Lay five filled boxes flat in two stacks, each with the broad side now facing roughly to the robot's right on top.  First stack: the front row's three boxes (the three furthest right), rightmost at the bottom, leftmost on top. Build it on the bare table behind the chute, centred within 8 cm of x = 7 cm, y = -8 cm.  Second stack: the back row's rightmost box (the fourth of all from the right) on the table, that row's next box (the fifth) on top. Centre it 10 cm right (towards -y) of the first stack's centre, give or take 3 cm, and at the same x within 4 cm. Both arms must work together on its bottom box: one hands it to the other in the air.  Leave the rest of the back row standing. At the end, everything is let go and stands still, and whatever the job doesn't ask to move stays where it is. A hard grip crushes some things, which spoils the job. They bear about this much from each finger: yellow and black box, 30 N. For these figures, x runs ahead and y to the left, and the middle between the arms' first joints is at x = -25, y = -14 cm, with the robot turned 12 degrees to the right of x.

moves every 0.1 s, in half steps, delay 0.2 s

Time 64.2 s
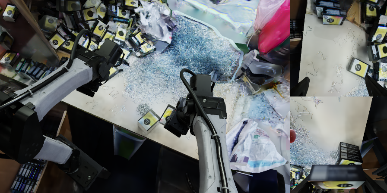C565 R527670308474594521446504416072 L446671352453580538537478590091

R546568489493510499500 L418542525498494560500
R530568484491506500500 L437530513496494548500
R517572484491502500500 L439526509495496546500
R510570493495500498500 L446524513497496542500
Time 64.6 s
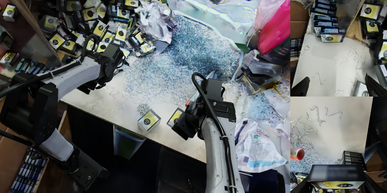C565 R534676307476595520440502420072 L436678358434565537538487591091

R507572492493500499500 L445528511496496543500
R508556489491500500500 L455522501493496533500
R507548492491500500500 L461518498494496531500
R508544494 L465516498494496528500
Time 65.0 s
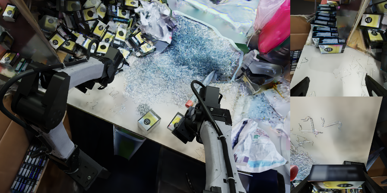C565 R534685306476595520440502420072 L431682362424554537539492592091

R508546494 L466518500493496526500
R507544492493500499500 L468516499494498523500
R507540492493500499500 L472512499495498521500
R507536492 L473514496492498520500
